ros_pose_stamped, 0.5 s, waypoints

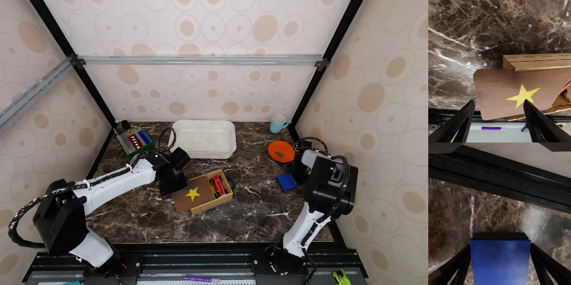R 341 -475 15, 6 -25 -97, -96 -27 0, 91. L 245 82 98, 5 -14 -99, 35 -93 15, 75. Camera -58 -53 795, 64 -2 -77, -1 -100 1
right_pose: {position: {x: 0.3409, y: -0.4751, z: 0.0153}, orientation: {x: 0.790, y: -0.600, z: 0.101, w: 0.080}}
right_gripper: {position: 0.0914}
left_pose: {position: {x: 0.2447, y: 0.0824, z: 0.0984}, orientation: {x: 0.981, y: 0.178, z: 0.014, w: 0.074}}
left_gripper: {position: 0.0755}

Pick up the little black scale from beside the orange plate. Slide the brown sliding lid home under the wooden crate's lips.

right_pose: {position: {x: 0.3411, y: -0.4752, z: 0.0154}, orientation: {x: 0.789, y: -0.600, z: 0.101, w: 0.080}}
right_gripper: {position: 0.0916}
left_pose: {position: {x: 0.2419, y: 0.0879, z: 0.0961}, orientation: {x: 0.982, y: 0.178, z: 0.013, w: 0.061}}
left_gripper: {position: 0.0762}
